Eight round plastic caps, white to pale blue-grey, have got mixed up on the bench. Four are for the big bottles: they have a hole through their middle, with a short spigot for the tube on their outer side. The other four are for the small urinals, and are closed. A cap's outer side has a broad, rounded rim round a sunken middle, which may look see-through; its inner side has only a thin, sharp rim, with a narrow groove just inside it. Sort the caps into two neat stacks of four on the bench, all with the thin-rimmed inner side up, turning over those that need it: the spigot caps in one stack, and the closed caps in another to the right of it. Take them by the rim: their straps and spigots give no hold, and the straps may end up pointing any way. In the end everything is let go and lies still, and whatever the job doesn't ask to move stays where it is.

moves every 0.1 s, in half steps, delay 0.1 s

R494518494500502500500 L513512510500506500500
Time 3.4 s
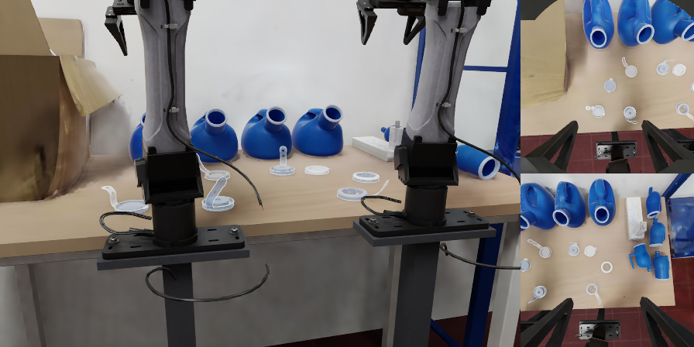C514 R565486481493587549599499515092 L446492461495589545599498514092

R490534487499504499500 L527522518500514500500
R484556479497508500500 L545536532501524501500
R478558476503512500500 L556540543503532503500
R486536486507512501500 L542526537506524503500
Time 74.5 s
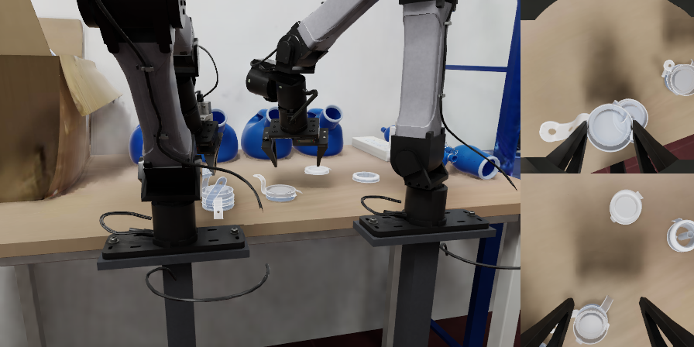C514 R520551474511592539598495483090 L470549447509590544598498482060

R511488575507490507500 L550492506497478506490
R510492579507490507500 L551488513502478507490
R509492575506492506500 L550480520504480507490
R510490579507492507500 L556470531509480505490
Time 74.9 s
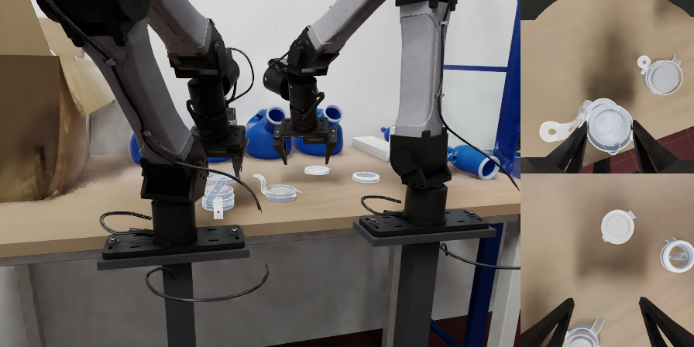C514 R526552483511592538599495483090 L482552444509592538598498483060

R510488582507492507500 L562462540513480504490
R510488579507492507500 L560464538516482504490
R512492580509492505500 L564466540517484502490
R509494578509492505500 L563468541517484502490
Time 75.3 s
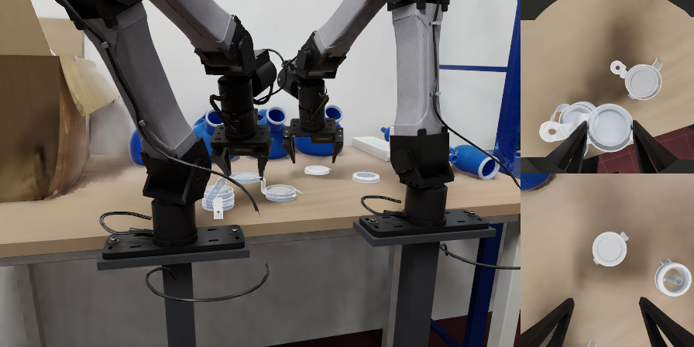C514 R532554493510592538599496484090 L492552445506593536599500484060

R507494573509492505500 L563468544516486501490
R503496566510494507500 L556472543517486500490
R498494557510494507500 L545478540517486500490
R494494552510494507500 L539480537517488500490
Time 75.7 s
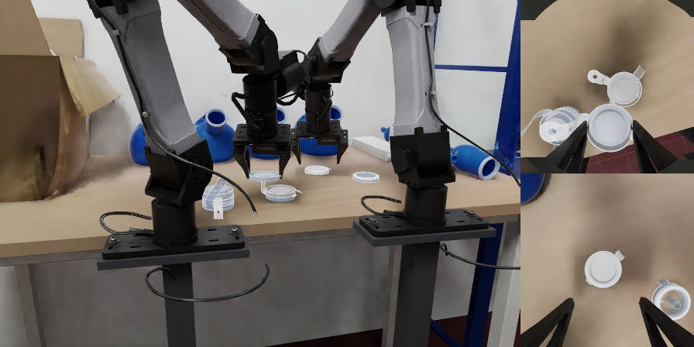C514 R536556501510592537599496484090 L502552447504593536599501487060

R493494548509494505500 L535480536517490500490
R491490544510496507500 L529476536517492500490
R489490537509496505500 L522480535517494500490
R487492534510496504500 L518484534517494500490
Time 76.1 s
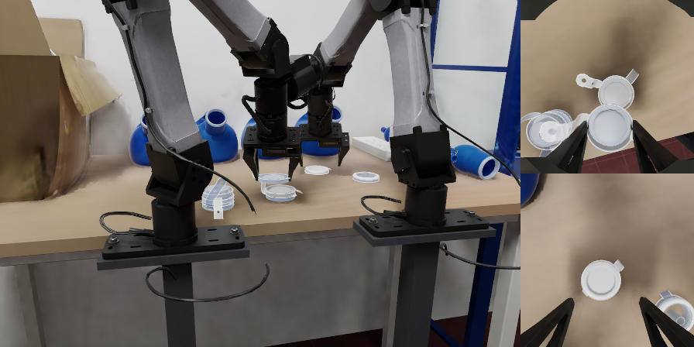C514 R537559504509592537599496486090 L505553448503593536599501489060

R487496534510496504500 L515488534516494501490
R488498533509498505500 L513492532516496501490
R489496531509498505500 L513494529514496503490
R489492529509498505500 L510490527514496503490
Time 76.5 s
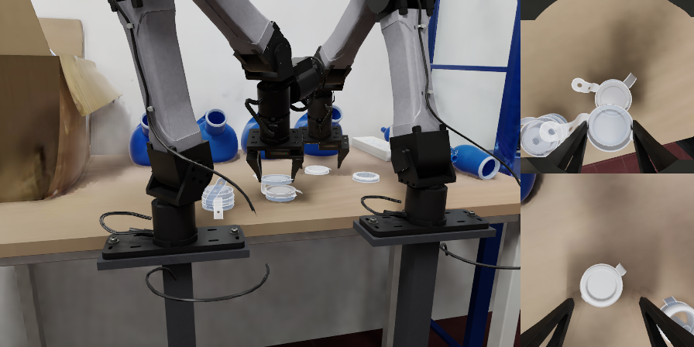C514 R537561505509592537599496487090 L507554450504593537599500490060

R488488527509498505500 L506488523513496504490
R488486524509498505500 L505484521513496504490
R488486524509500505500 L503484520513496504490
R489486523509500505500 L503484520513496504490
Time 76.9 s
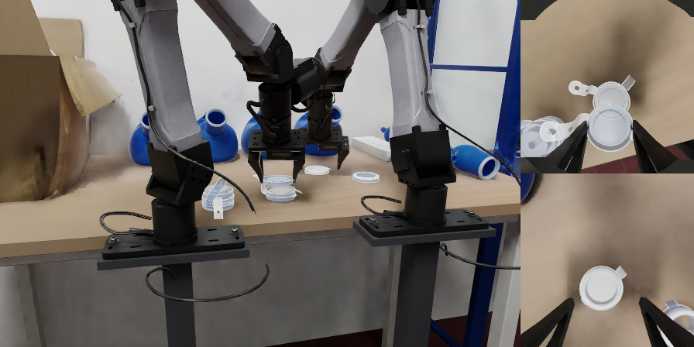C514 R537561506509592538599496487090 L508555450504593538599499490060

R488486521509500505500 L503484520513496504490
R489486520507500504500 L502486518511496503490
R493488516506500503500 L503486517509498503490
R495494509 L505488513506498500490
